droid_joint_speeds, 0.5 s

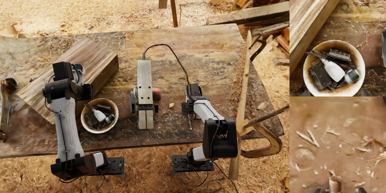R joints 0 86 44 -32 6 -2, 288 -251 25, 27 -11 -96, -2 -99 11, 40. L joints 12 77 92 -80 9 10, 282 266 275, 44 -6 -90, -1 -100 6, 56. Camera -105 10 971, 46 -1 -89, -4 -100 -1

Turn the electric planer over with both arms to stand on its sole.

[0.03, -0.18, 0.23, -0.35, -0.05, 0.02, 0.00, -0.01, 0.01, -0.44, 0.59, 0.32, -0.25, 0.42]
